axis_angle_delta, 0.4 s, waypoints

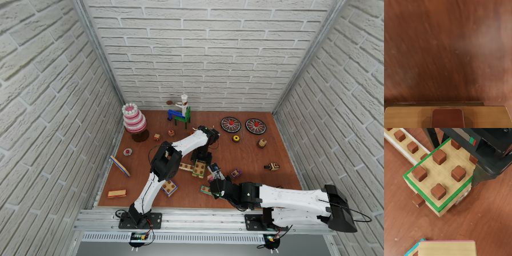R 160 -42 127, 61 36 -70, 51 -86 0, 30. L 278 10 47, -22 4 -98, -26 -97 1, 63. Camera -115 67 889, 62 0 -79, 1 -100 1

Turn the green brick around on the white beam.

right position: 0.0 0.0 0.0; rotation: -0.95 0.31 0.07 0.1; gripper: 0.0
left position: 0.2 0.1 -0.9; rotation: 0.20 -0.50 0.84 0.2; gripper: 2.3
